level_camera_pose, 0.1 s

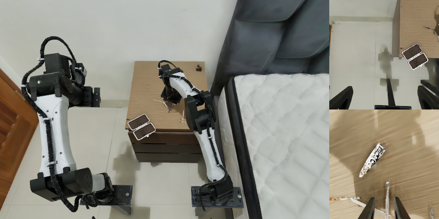R 37 873 631, 4 99 13, 93 1 -38, 28. L -293 582 432, -1 88 47, 100 0 1, 94. Camera 1374, 0 83 56, 100 0 0
R509718408504599513593501462028 L427645358499588547600500501094

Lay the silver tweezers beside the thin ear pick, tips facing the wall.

R510721406505599511593499462028
